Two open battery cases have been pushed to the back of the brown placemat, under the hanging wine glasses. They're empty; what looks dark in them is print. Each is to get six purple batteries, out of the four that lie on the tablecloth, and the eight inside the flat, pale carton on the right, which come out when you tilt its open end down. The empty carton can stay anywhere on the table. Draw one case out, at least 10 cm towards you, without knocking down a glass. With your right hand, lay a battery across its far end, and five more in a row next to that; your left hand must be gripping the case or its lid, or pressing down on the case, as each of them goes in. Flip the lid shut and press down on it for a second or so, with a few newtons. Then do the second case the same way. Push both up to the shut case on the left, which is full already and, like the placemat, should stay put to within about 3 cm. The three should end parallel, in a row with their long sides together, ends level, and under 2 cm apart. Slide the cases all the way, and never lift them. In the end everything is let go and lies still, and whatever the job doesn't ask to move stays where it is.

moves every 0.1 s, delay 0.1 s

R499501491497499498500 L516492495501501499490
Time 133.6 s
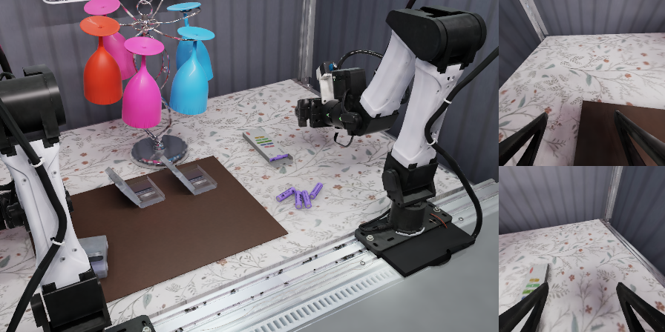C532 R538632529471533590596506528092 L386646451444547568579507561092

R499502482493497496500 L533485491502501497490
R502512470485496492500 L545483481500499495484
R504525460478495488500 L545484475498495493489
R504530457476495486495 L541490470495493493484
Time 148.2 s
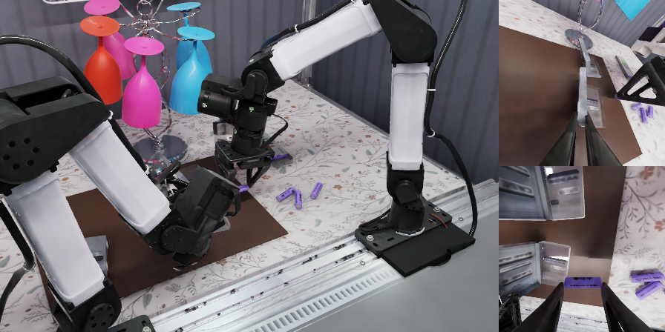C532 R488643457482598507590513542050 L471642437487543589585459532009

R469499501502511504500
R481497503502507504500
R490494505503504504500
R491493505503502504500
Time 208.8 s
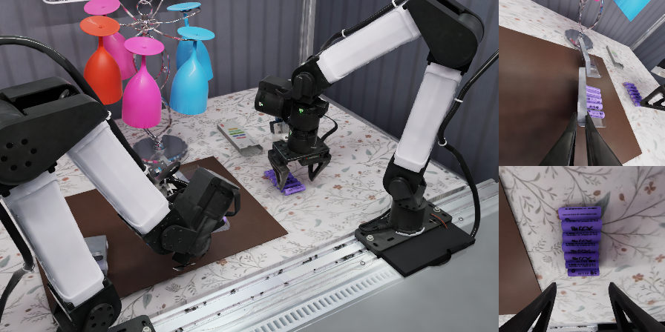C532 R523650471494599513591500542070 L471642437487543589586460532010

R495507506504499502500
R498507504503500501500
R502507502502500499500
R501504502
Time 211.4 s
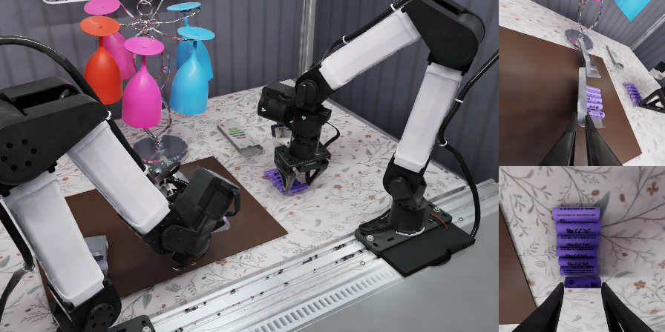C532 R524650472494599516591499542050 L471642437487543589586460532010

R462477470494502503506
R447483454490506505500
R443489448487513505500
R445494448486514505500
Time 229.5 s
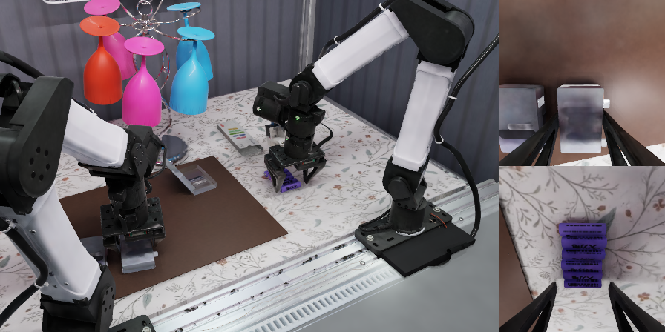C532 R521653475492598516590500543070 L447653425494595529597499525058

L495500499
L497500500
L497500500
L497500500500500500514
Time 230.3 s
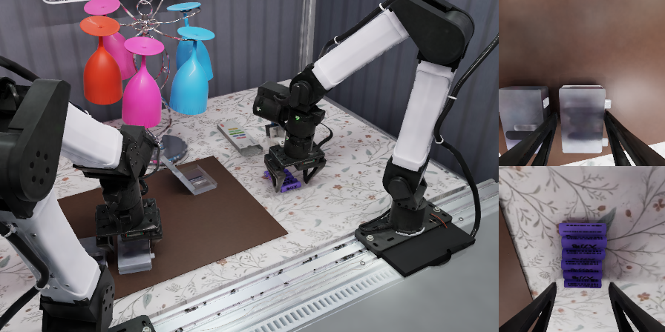C532 R521653475492598516590500543070 L445653424494595530597499523064

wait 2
L500497500
L501494500
L500489497499500501500
L500485495498500501500
L500478500
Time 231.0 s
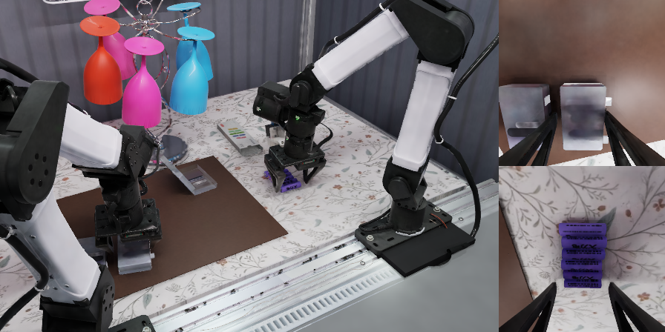C532 R521653475492598516590500543070 L445651423494596529597499523064

L501473505501499500500
L511475519510495502500
L520479529518491504500
L523475547530481507495
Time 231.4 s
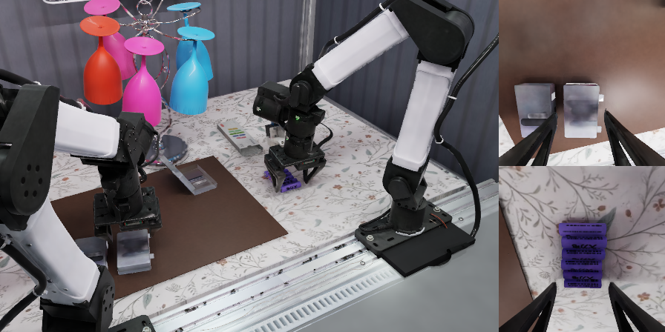C532 R521653475492598516590500543070 L448646426492594534597500523064

L519467564542471507495
L516466566544469507494
L517464562544471507500
L520462557542474506494
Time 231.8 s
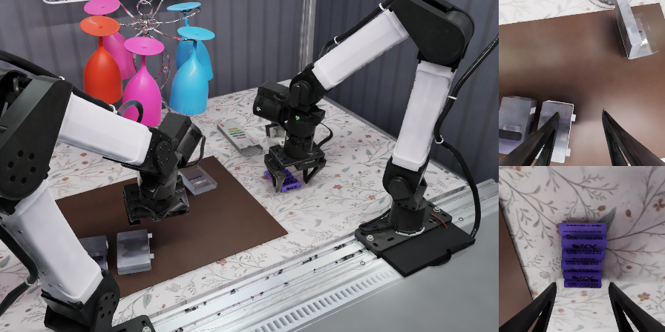C532 R521653475492598516590500543070 L456642439476578558592499540057

L523462553541476506500
L528472548533482505495
L533483542526487504500
L523487528519491502500
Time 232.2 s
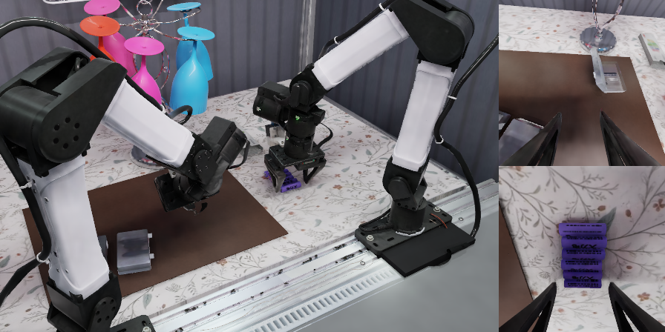C532 R521653475492598516590500543070 L466639453462558572585492551050

L512486517514493501500
L502485509510494501500
L502486507508496501500
L503489506506497501500
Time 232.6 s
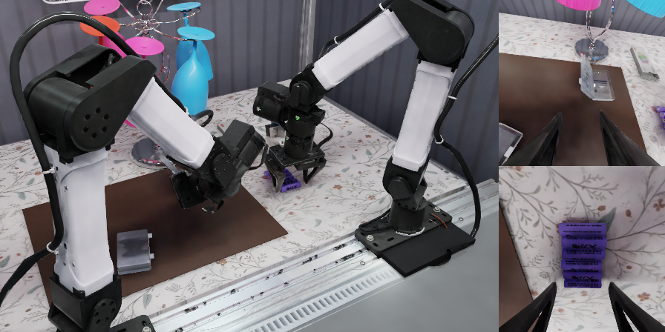C532 R521653475492598516590500543070 L468638456459552575583489554050

L503490505505498501500
L503493504504498501500
L502496502
hold
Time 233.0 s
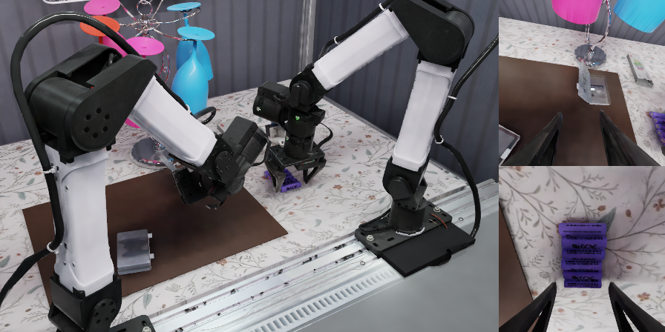C532 R521653475492598516590500543070 L469635457457548576582486555050

hold
hold
hold
hold
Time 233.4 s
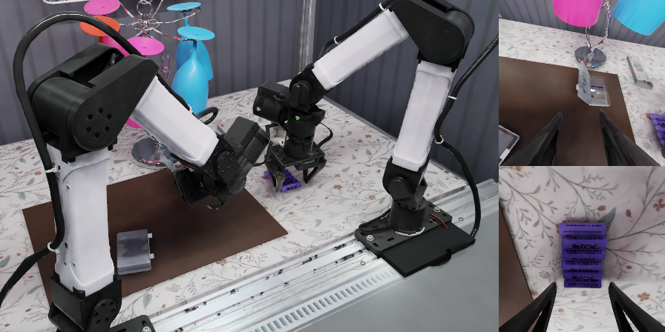C532 R521653475492598516590500543070 L469635457456548576582486555050

L499504504501501497500
L498506508504501494500
L501505515509502489500
L503505520511504485500
L500510519509504487500
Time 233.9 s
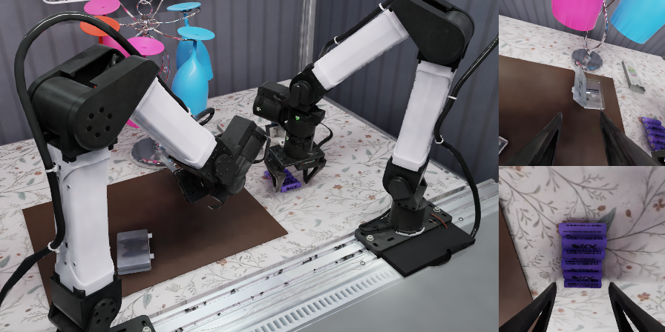C532 R521653475492598516590500543070 L469635460460544580580475554050

L498512517506504489500
L497514515503504492500
L496514515501504495500
L495515516500504497495
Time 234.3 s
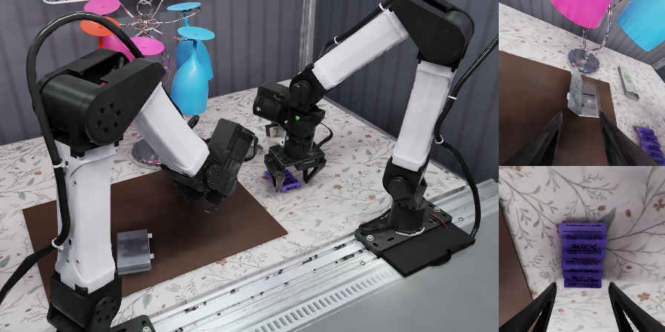C532 R521653475492598516590500543070 L468638466463543582578466553050

L493516516498503499495
L495511511498503500500
L500505508499503499500
L504498506501504498500
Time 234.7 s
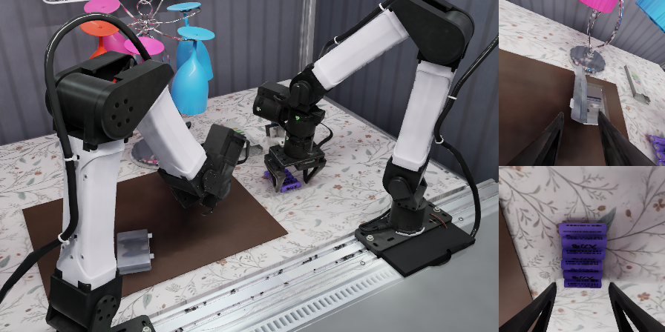C532 R521653475492598516590500543070 L465643468462544581578468554046

L504497506501504498500
L504499505500504498500
L503499504500503498500
L502499504500503498495
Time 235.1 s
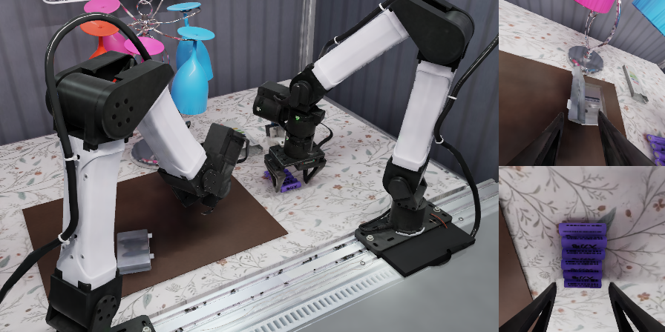C532 R521653475492598516590500543070 L466642469464544582578467553046

L501499503500502499495
L501499502501501499492
L500499500501500500492
L500499500500500500492
